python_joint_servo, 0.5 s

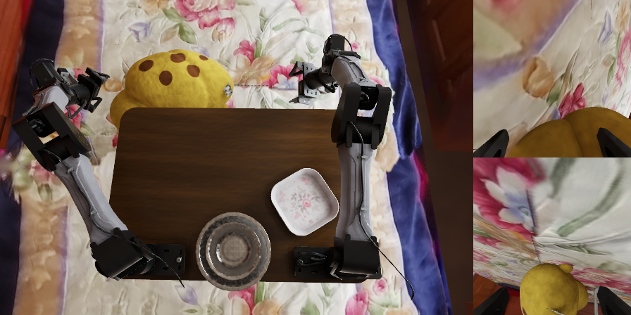R joints -4 173 139 -46 -32 84, 557 -178 305, 18 52 -83, -98 -1 -21, 92. L joints 34 177 140 -25 34 -27, 555 495 297, 62 -26 -74, 56 -52 65, 92. Camera 52 1 1187, 27 1 -96, 2 -100 -1
right.servo_j([-0.070, 3.026, 2.428, -0.806, -0.560, 1.460])
right.gripper.move(0.092)
left.servo_j([0.598, 3.086, 2.437, -0.444, 0.600, -0.465])
left.gripper.move(0.092)

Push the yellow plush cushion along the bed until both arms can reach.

right.servo_j([-0.070, 3.026, 2.428, -0.806, -0.560, 1.458])
left.servo_j([0.490, 3.107, 2.376, -0.441, 0.604, -0.533])
